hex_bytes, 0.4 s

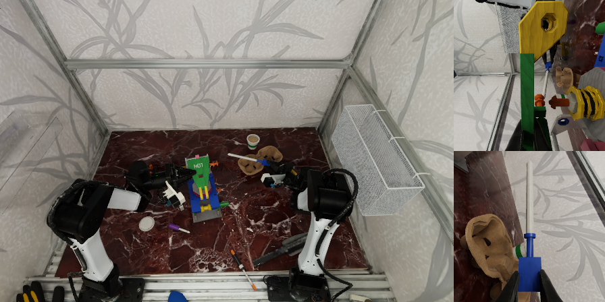R 174 782 564, -66 7 74, 26 -91 31, 23. L -127 708 468, 97 -1 23, 1 100 1, 10. Camera 892, 0 78 63, 100 0 0

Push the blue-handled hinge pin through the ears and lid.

8008429AB7E9A1B52DFFF800800800800800800FFF
